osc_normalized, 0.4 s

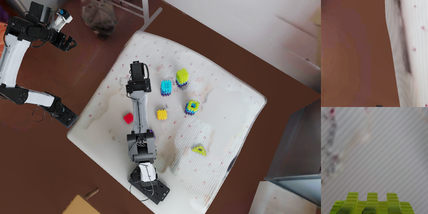R 337 2 151, 29 30 -91, 70 -71 -1, 49. L 274 352 315, 48 0 -88, 0 -100 0, 94. Camera 30 -353 1234, 25 18 -95, 60 -80 0

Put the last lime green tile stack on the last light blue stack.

[0.192, -0.256, 0.110, -0.009, 0.006, -0.080, 0.32, 0.000, 0.000, 0.000, 0.000, 0.000, 0.000, -1.00]
